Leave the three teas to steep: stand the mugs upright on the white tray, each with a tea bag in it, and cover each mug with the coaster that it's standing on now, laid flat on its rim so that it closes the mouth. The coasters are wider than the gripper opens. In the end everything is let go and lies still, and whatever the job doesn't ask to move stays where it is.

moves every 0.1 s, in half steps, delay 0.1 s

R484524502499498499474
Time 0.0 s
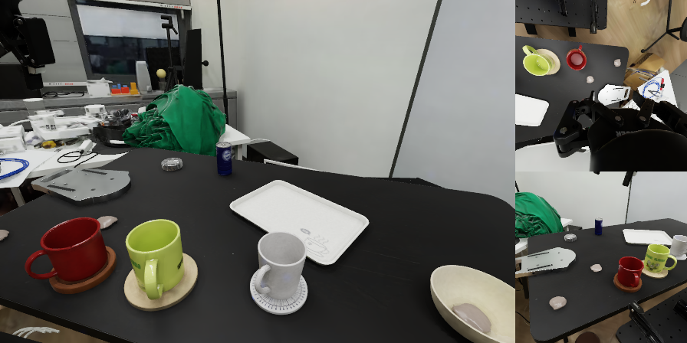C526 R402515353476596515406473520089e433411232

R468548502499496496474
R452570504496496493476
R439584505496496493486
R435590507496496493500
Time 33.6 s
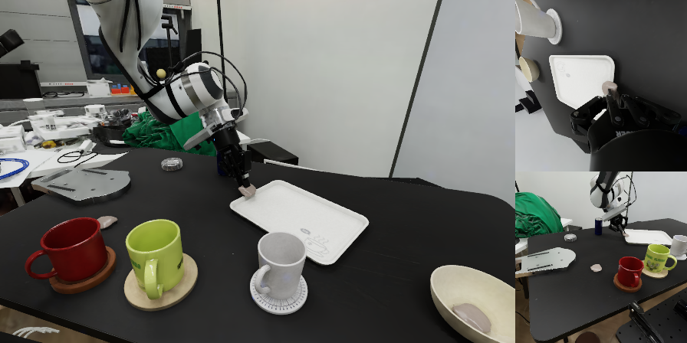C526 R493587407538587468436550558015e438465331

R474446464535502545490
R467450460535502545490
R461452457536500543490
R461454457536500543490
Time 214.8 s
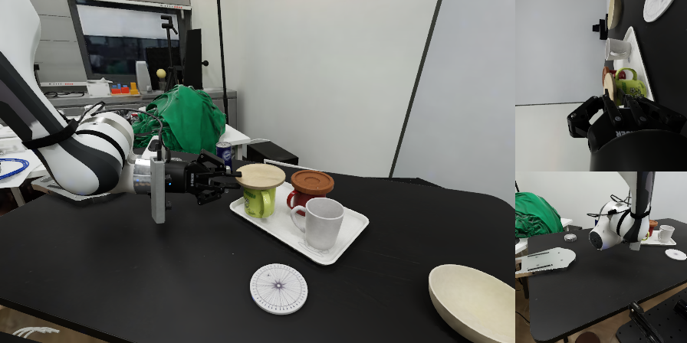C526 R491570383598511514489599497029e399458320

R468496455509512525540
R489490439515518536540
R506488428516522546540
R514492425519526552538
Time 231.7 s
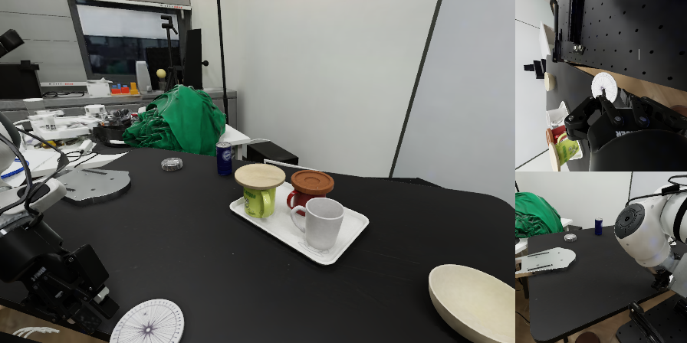C526 R447591307568571481427569496042e404429299

R514524483
R515522490
R515518495
R516518501
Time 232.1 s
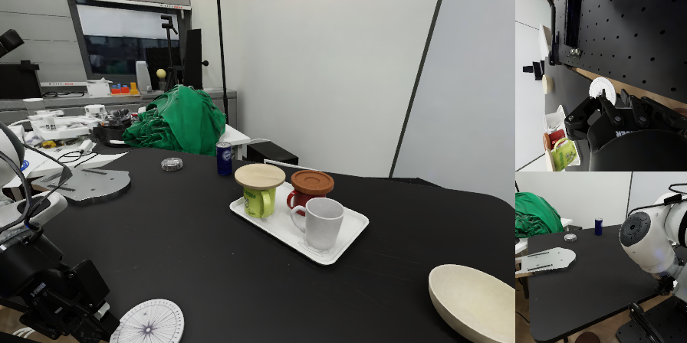C526 R449594304568571480427569496042e402432302

R514520503
R514520503
R514522503
R511518503
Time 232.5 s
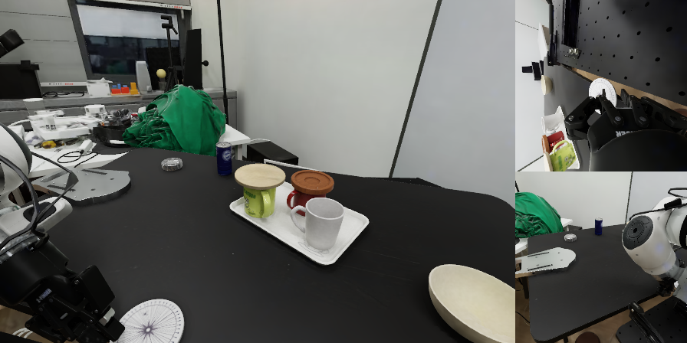C526 R450596304568571480427569497042e401434303

R510512504
R506508506
R503506506
R501504504
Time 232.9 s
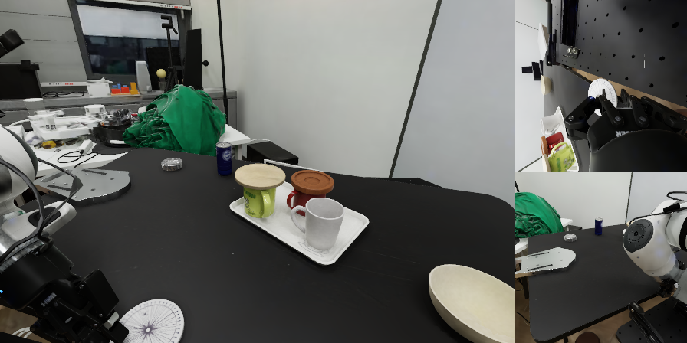C526 R451597304568571480428569497042e400436305

R503504503
R503502503
hold
hold
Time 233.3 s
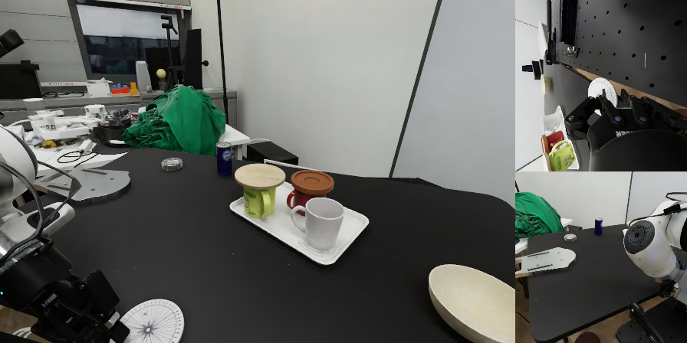C526 R452597304569570482428569496042e400436305

hold
hold
hold
R499500499500500500460
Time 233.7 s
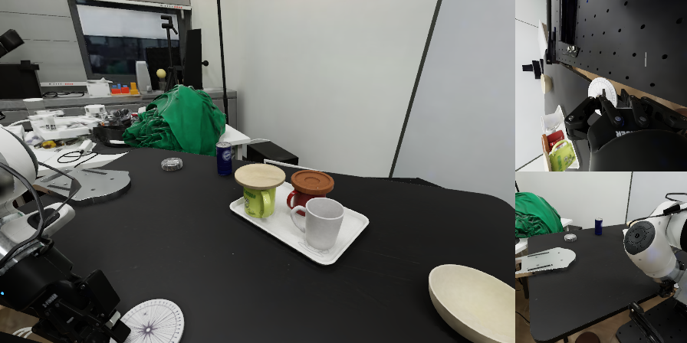C526 R452597304569570482428569496042e400436305

R499500499500500500460
R499500499500500500461
R499500499500500500472
R499502499501500501480
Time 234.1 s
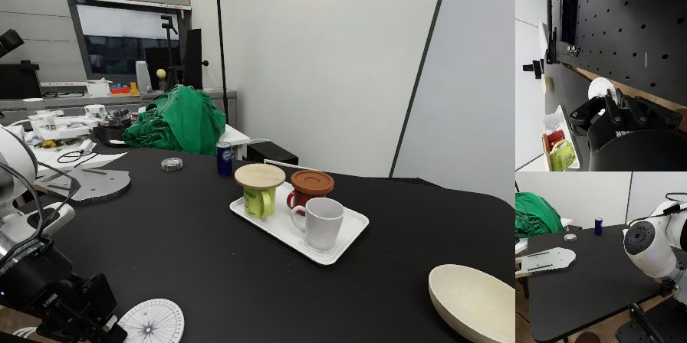C526 R452597304569570482428570496020e400436305

R499502499501500501481
R499502499501500501481
hold
hold
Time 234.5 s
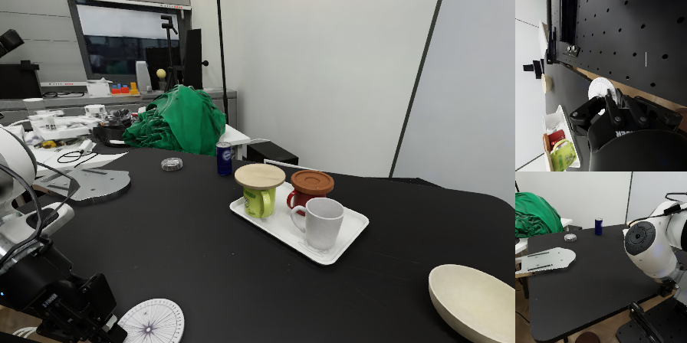C526 R452597304569570483428570497020e400436304

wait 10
R506480500
R511458503
R519428515
R525402526
R531374546499500501483
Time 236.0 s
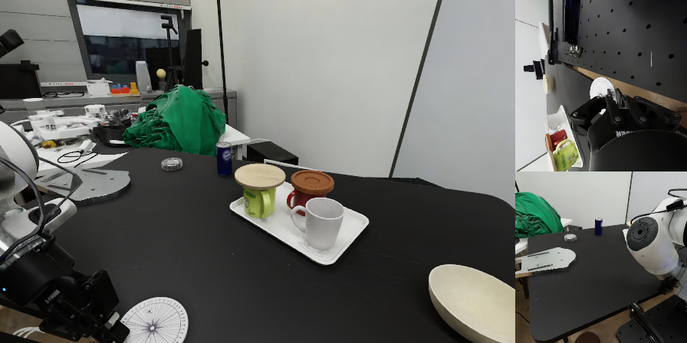C526 R454594305569570483428570498016e402433302

R534356554497500503486
R523384536496500504489
R514418511496502504490
R508450489494504503490
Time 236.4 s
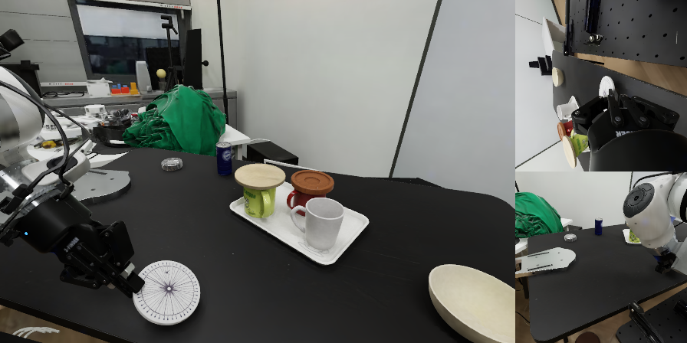C526 R458580315569571485428570498010e413421293

R508468480494504500491
R510476481493502499491
R511478486494502497491
R508480489496504499491
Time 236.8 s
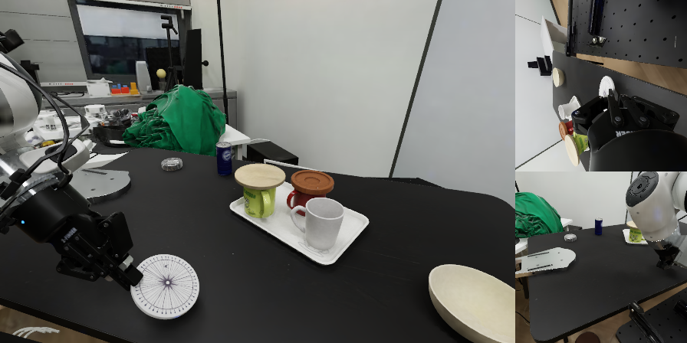C526 R458577314569571485428569497010e418418289

R504486493
R499490496
R496496499
hold
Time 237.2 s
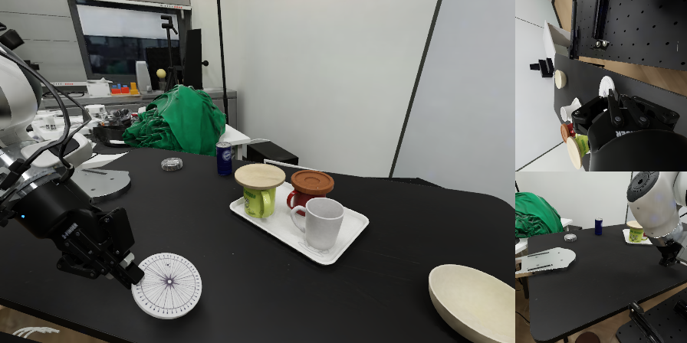C526 R459575313568571482428569498010e420416287

hold
hold
R501504501
R503504503
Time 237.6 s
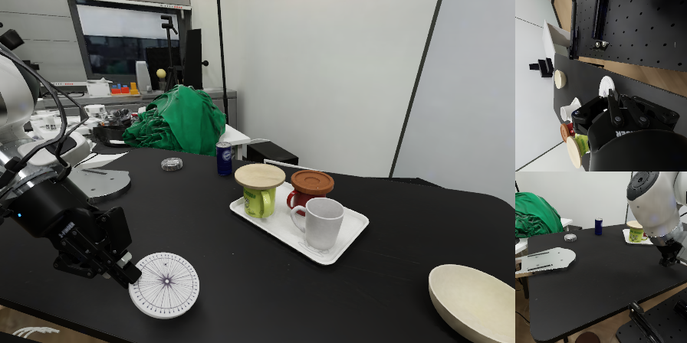C526 R458575313568571482428569497010e421416286

R504504501
R504504501
R503504503
R501504501
R501504501
R501502504
R500502506
R500502506
R499502504
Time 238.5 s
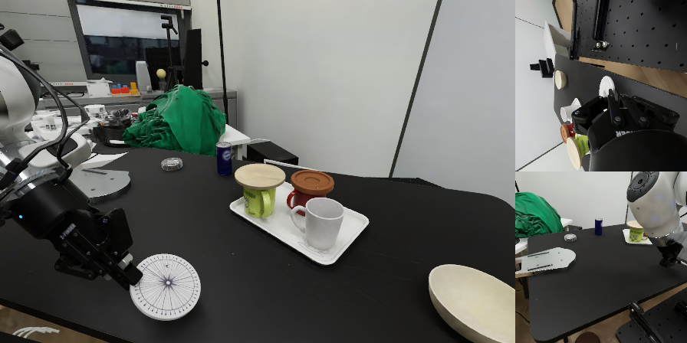C526 R459575313569571482428569497010e420416287

hold
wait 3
R520494514500496497491
R540488527500494494491
R566482541500492489491
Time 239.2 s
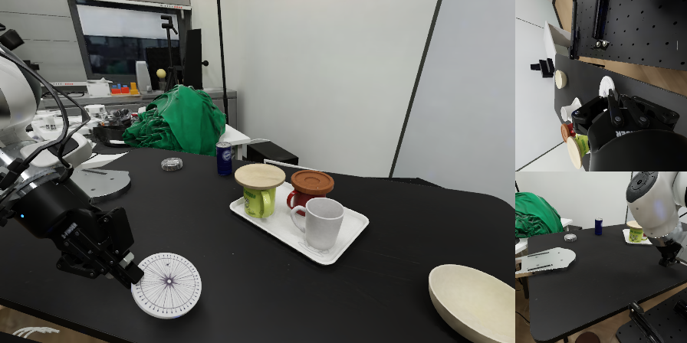C526 R460575314569570483428570497010e420417288

R586476549500494486491
R594472552500494483491
R596472553498492484491
R596472553497490483491
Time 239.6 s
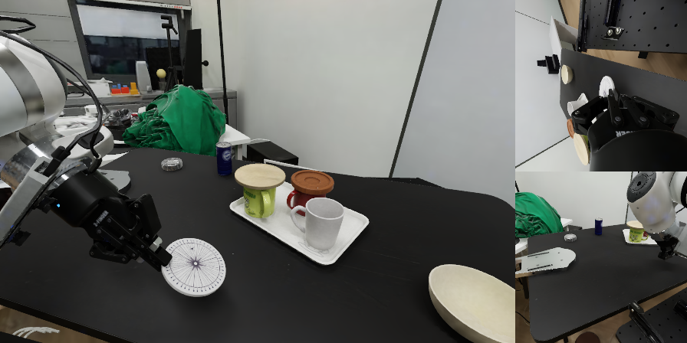C526 R469572320573567486432574496010e421417289

R596470553497490483491
R571478538496492487491
R571476538496492487491
R576476539494492486491
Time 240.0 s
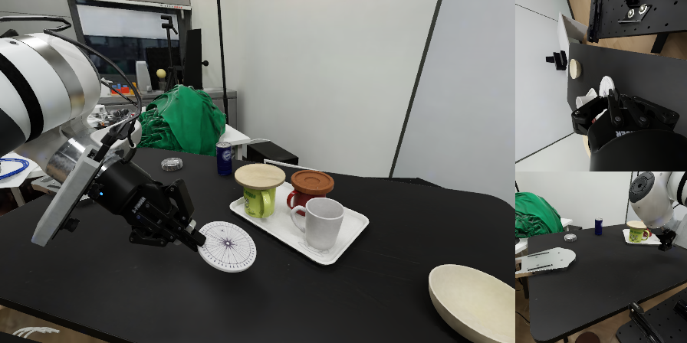C526 R480569327578562488438578495010e422419293

R587472548495490485491
R571476535496492487491
R574476538496492487491
R577474541494492486491
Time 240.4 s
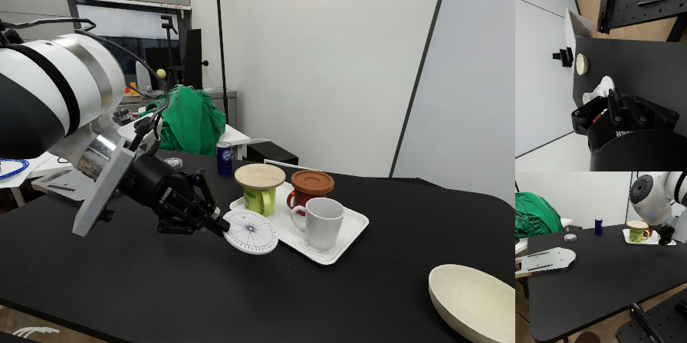C526 R490567333582557491442582494010e422421296

R587472548495490485491
R570476537494492489491
R573478537494492489491
R576480539494492489491
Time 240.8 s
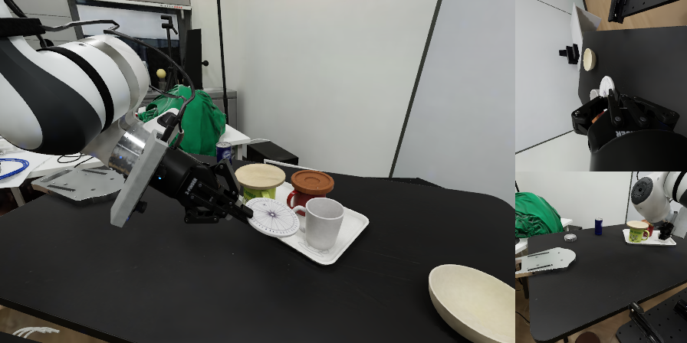C526 R500564339585551493448585492010e423423299

R586478549494492489491
R569484538494494492491
R572490541494492492491
R573494542496490490491
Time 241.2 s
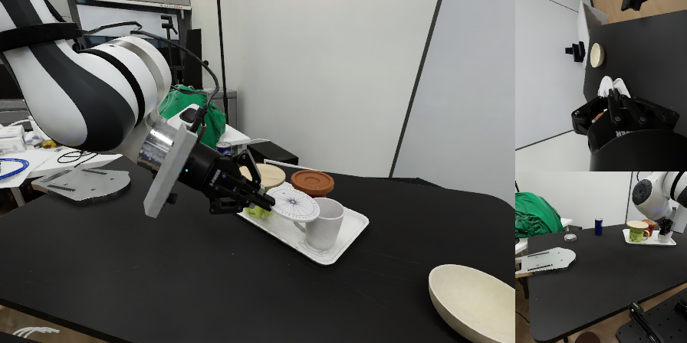C526 R509561344588547495453588492010e423425303

R576496545494490489491
R569500538496492490491
R556514531497492489491
R544524526498492490491
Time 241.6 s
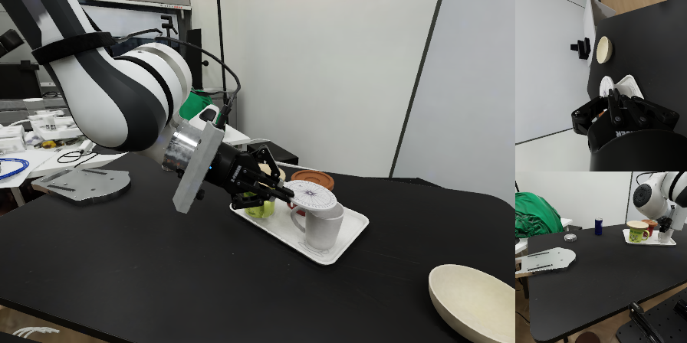C526 R519560350591541497459590488010e423431309

R534528522500492489491
R527530518498492490491
R523528517500494492491
R520524514498494493491
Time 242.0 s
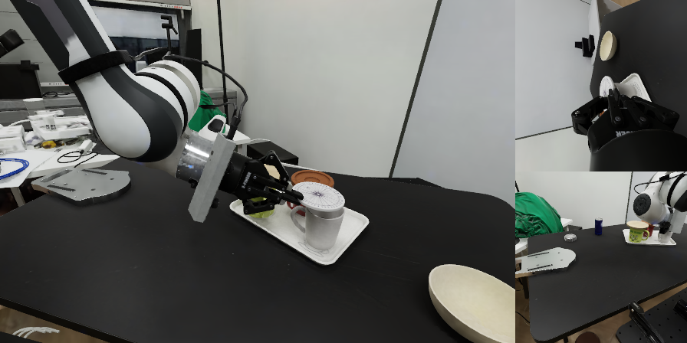C526 R522563352593537500463592488010e421436314

R520522514500494494491
R520518514500494494491
R519518512499496496491
R516514510
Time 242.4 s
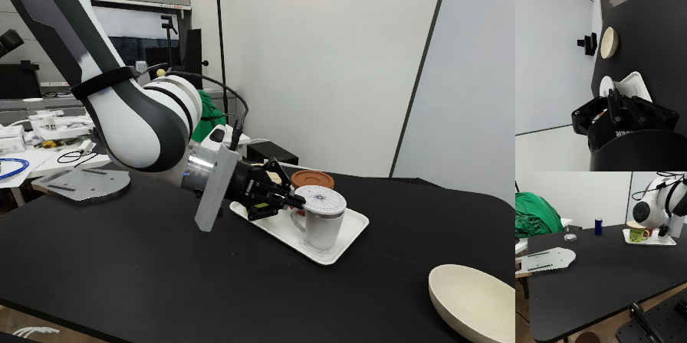C526 R524566354594534501467593487010e419441318

R513508507
R510504504
R509500503
R507500501
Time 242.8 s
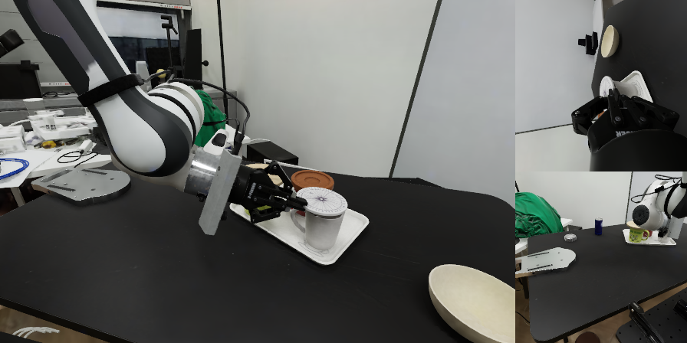C526 R525567354595532502468594486010e419443319

R507500501
R504500501
hold
hold
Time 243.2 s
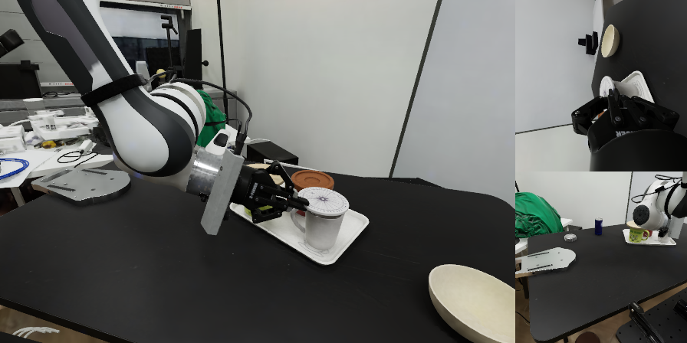C526 R526568355595532502468594486010e420443319

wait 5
R503504500
R504510501
R507516501
R507518501
R513520504
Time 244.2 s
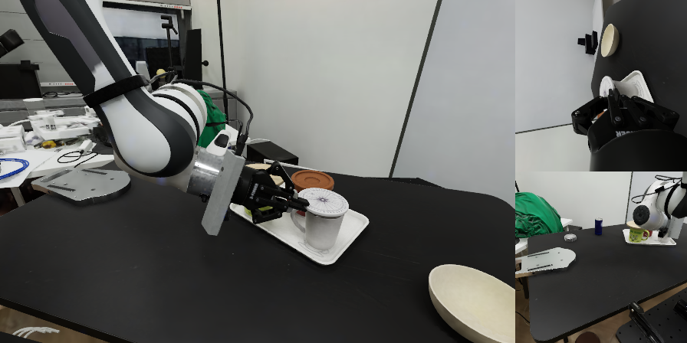C526 R526568355594533502468594486010e421444320

R517520505
R514518505
R511516503
R507514501
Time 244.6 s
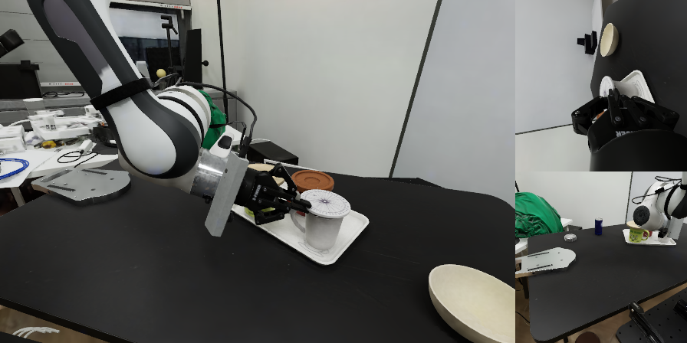C526 R527569355594533502467593486010e421444321

R504512501
R504510501
R504510501
R504510501
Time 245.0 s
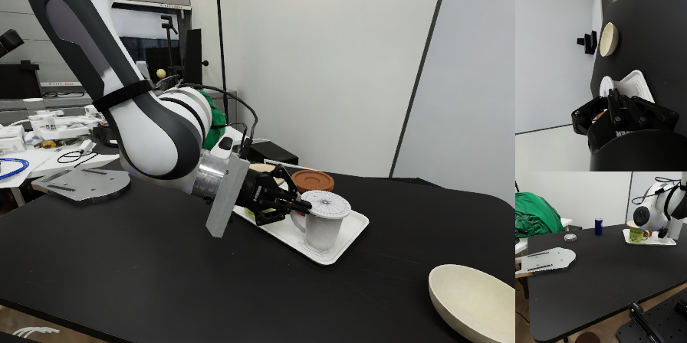C526 R528570355594533502467593486010e421445321

R504506501
R503504500
hold
hold
